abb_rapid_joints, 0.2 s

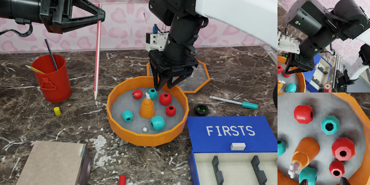R joints 28 126 122 -81 -9 8, 381 -72 141, 2 19 -98, 35 -92 -18, 37. L joints -11 98 96 -41 71 -3, 358 72 339, 4 -97 -22, -70 -19 69, 6. Camera -56 19 543, 71 -4 -70, -6 -100 0
T_ROB_R: MoveAbsJ [28.4,125.7,122.3,-80.7,-9.0,8.0], vmax, fine, tool0;
T_ROB_R: g_MoveTo 37.0;
T_ROB_L: MoveAbsJ [-11.4,98.2,95.5,-41.2,71.2,-2.5], vmax, fine, tool0;
T_ROB_L: g_MoveTo 6.0;

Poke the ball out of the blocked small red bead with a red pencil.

T_ROB_R: MoveAbsJ [27.9,127.2,125.5,-80.3,-7.0,25.1], vmax, fine, tool0;
T_ROB_R: g_MoveTo 37.2;
T_ROB_L: g_MoveTo 0.0;
